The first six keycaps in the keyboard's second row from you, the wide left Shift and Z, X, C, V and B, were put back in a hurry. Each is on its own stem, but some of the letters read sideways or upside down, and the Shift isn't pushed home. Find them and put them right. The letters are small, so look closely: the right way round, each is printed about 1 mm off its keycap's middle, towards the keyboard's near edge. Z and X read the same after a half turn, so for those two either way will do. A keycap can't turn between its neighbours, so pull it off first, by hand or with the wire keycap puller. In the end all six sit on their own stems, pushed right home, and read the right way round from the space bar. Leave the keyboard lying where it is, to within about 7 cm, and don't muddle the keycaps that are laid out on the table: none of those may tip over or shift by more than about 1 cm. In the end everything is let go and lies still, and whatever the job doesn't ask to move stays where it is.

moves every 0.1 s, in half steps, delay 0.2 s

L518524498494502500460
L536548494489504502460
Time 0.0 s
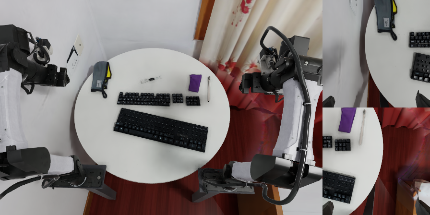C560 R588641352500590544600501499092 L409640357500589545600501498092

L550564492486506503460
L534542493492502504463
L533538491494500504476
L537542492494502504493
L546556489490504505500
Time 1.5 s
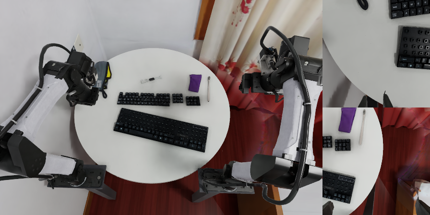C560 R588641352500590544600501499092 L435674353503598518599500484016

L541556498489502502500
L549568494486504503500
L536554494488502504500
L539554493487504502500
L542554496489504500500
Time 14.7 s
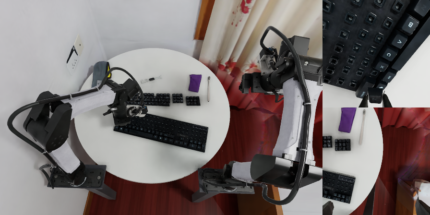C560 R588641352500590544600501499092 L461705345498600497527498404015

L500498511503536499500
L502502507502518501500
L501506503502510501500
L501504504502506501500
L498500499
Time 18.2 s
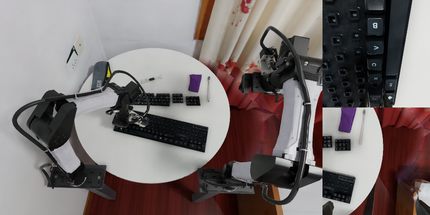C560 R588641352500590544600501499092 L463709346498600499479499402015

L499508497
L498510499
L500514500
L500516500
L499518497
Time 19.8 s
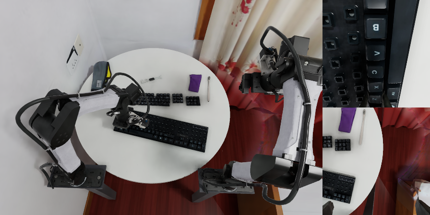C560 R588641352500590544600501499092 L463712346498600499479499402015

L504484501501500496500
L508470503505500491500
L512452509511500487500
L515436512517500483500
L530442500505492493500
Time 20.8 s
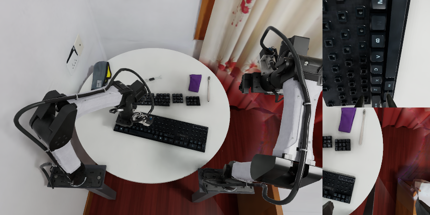C560 R588641352500590544600501499092 L468705346497600499482499402023

L512486509502356494500
L511486506502348494500
L511488506502344494500
L510488508502342494500
L511488506502342494500
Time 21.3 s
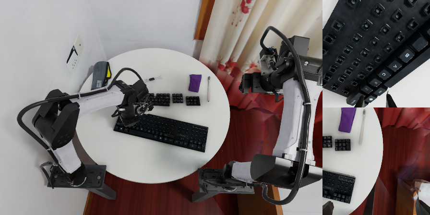C560 R588641352500590544600501499092 L469705345497600498554500416023

L513498505501384496500
L516506504501426496500
L516508504499462496500
L515510501499480496500
L513510500499488496500
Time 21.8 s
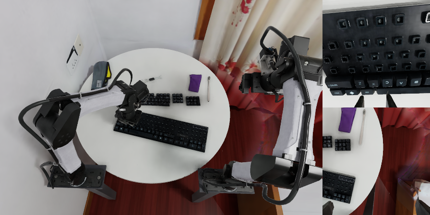C560 R588641352500590544600501499092 L470706346497600498596502472023

L510512495499492497500
L507512492496494499500
L506512494496494499500
L506508496498494499500
L504506495
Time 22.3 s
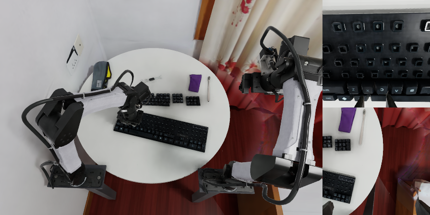C560 R588641352500590544600501499092 L471708346498600499597502476023

L504504495
L504504495
L504504495
L504504495
L503504497
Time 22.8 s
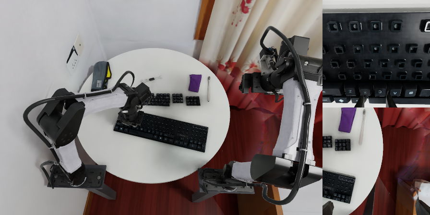C560 R588641352500590544600501499092 L472709345498600499597502477023

L503504497
L503506497
L504506495
L504504495
L503504497
L503502499
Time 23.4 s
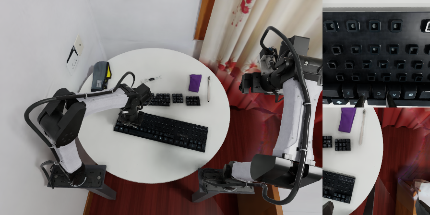C560 R588641352500590544600501499092 L472709345498600499597502477023

hold
hold
hold
L501502496499498497493
L502502494499498497493
L502502494
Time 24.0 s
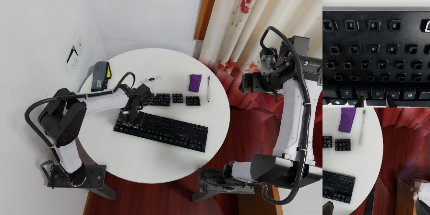C560 R588641352500590544600501499092 L472710345498600499598502478023

L503500497
L505500498
hold
L503500499
L502502501
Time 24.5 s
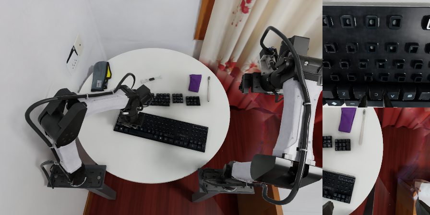C560 R588641352500590544600501499092 L473710344499600498598501479016

hold
hold
L500502500
L500504500
L498504499
L498504499
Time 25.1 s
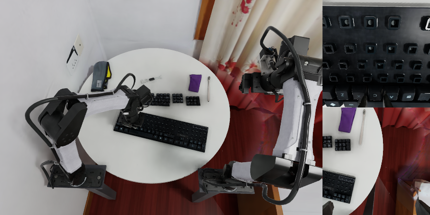C560 R588641352500590544600501499092 L473711344499600498598501479016

hold
L500504500
hold
hold
L500502500
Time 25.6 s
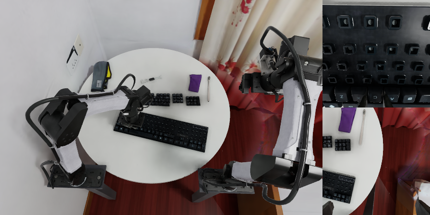C560 R588641352500590544600501499092 L473711344499600498598501479016

L500504500
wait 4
L500502500500500500493
L500502500500500500493
L500500500499500502495
L500500500499500502495
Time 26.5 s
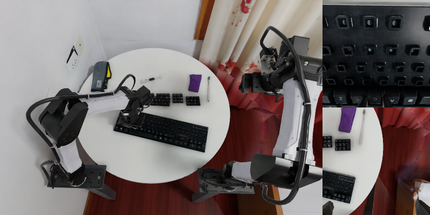C560 R588641352500590544600501499092 L473712344499600498598501479015

L500500500500500500495
L500500500500500500505
hold
L503486503503500497500
L505470508507500492500
L510454512513500488500
L513436516517500483500
L495432513507508492500
L479438510499514502500
L483454513496516505500
L494464523503554497500
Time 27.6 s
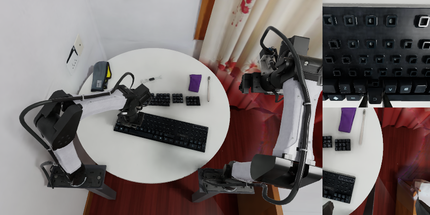C560 R588641352500590544600501499092 L472707343500600499597500478015

L500474523505594493500
L499480519504624495500
L499480519504640495500
L499480519504648495500
L500480517504652495500
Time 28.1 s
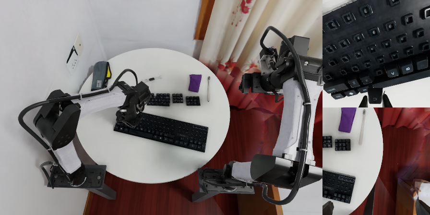C560 R588641352500590544600501499092 L471705343497600496579500438015

L500480517504654495500
L500480517504654495500
L503490516504612495500
L506498513504570495500
L503498510503536497500
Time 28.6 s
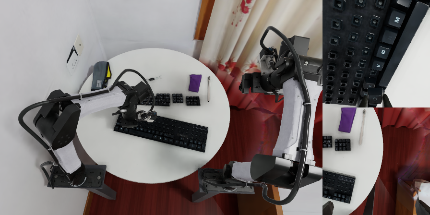C560 R588641352500590544600501499092 L470705343497600497509497400015

L504502508503518497500
L504506506503510497500
L501506504503506499500
L499506502
L502502501
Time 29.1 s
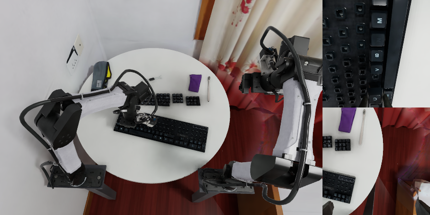C560 R588641352500590544600501499092 L471706344498600498481498402015

L502500501
hold
L499500502
hold
L500500500
